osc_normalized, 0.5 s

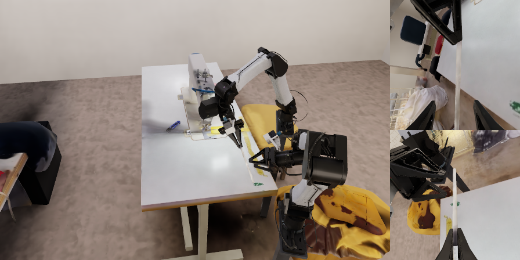R 212 61 139, -51 62 -59, 85 25 -47, 8. L 149 140 129, 90 -7 -42, -41 -42 -81, 53. Camera 210 951 885, 16 -78 -61, -98 -20 0

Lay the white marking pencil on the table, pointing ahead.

[0.000, 0.000, 0.000, 0.000, 0.000, 0.000, 1.00, 0.090, -0.005, -0.034, 0.012, -0.008, -0.002, -0.14]
